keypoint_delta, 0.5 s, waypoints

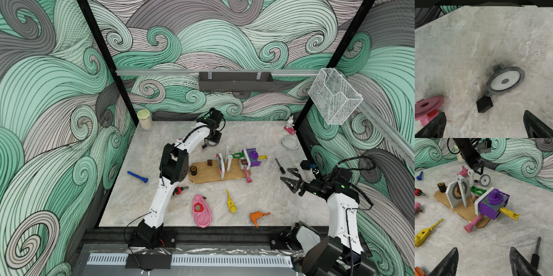R 346 668 357, -66 36 67, 71 1 70, 59. L 2 756 654, -6 87 50, 94 21 -25, 93. Camera 861, 0 76 65, 100 0 0

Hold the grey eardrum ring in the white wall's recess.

R500500500497500497503500503 L536525495496492525485484508
